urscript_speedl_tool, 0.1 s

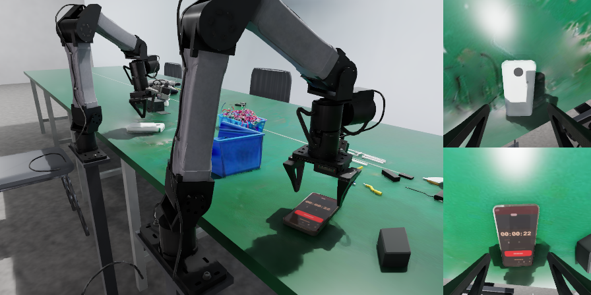R 205 308 561, 2 100 1, 76 -1 -65, 91. L -301 281 1172, 12 99 -1, -6 0 -100, 92. Camera 361, 0 35 94, 100 0 0

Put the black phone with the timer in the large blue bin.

speedl(in_tool([0.001, -0.001, 0.028, 0.01, 0.04, 0.00]), a=5) # right
rq_move(0) # right
speedl(in_tool([0.000, 0.000, 0.000, 0.00, 0.00, 0.00]), a=5) # left
rq_move(0) # left
